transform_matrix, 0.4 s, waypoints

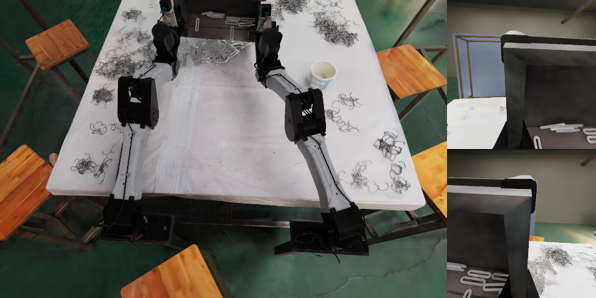R 732 -82 198, 97 6 24, 6 -100 2, 11. L 746 229 208, 96 -7 26, -7 -100 -2, 11. Camera -83 -5 728, 45 5 -89, 6 -100 -3
right matrix: -0.239 0.056 0.969 0.732 0.004 -0.998 0.059 -0.082 0.971 0.018 0.239 0.198; gripper: 0.011
left matrix: -0.261 -0.071 0.963 0.746 0.000 -0.997 -0.073 0.229 0.965 -0.019 0.260 0.208; gripper: 0.011

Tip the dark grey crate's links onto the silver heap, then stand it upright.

right matrix: -0.647 0.016 0.762 0.680 0.050 -0.997 0.063 -0.082 0.761 0.078 0.644 0.258; gripper: 0.000
left matrix: -0.643 -0.076 0.762 0.697 0.029 -0.997 -0.075 0.235 0.765 -0.027 0.644 0.254; gripper: 0.000
